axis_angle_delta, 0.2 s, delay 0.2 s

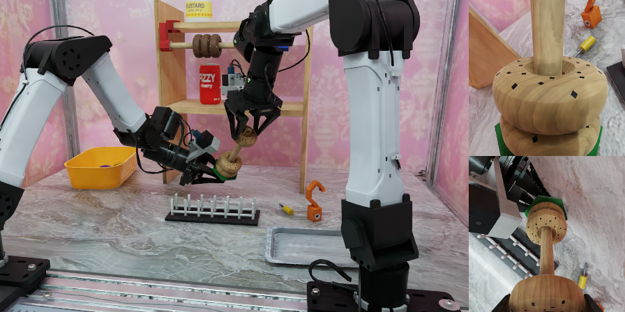R 335 -76 192, 33 27 -91, 68 -73 3, 55. L 412 -4 65, 18 -90 -40, -86 6 -51, 20. Camera -508 -185 358, 96 15 -25, 16 -99 0

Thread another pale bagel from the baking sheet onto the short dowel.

right position: 0.1 0.2 -0.6; rotation: 0.56 -0.75 -0.34 0.5; gripper: 4.3
left position: 0.0 0.0 0.0; rotation: 0.18 -0.90 -0.39 0.2; gripper: 0.8
